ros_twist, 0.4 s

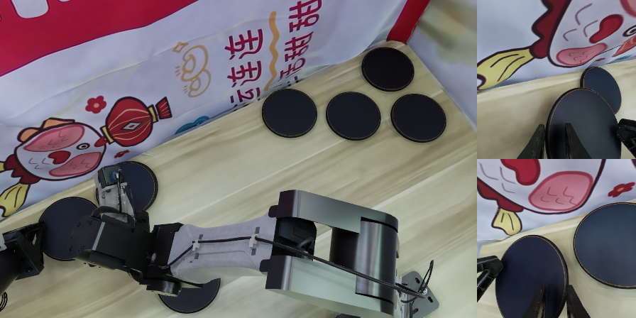R 351 111 65, 70 29 -65, -4 -89 -45, 22. L 388 208 69, 59 -51 -62, -33 -86 39, 22. Camera 54 5 817, 35 -19 -92, -47 -88 0

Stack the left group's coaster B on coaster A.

right_twist: {linear: {x: 0.010, y: -0.104, z: -0.068}, angular: {x: -0.16, y: 0.04, z: 0.09}}
right_gripper: {position: 0.021}
left_twist: {linear: {x: -0.031, y: -0.068, z: -0.049}, angular: {x: -0.02, y: 0.18, z: 0.15}}
left_gripper: {position: 0.022}
